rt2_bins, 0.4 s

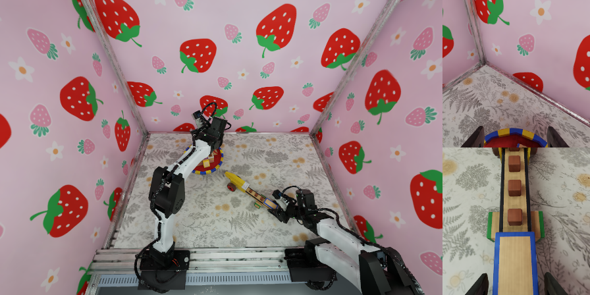R 213 -181 47, 46 58 -67, 78 -63 -1, 49. L 521 190 269, 76 54 -36, 59 -81 3, 56. Camera -114 86 904, 63 -2 -78, -2 -100 2

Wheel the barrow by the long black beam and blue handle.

0 128 128 128 128 128 128 117 129 129 128 128 128 128 99
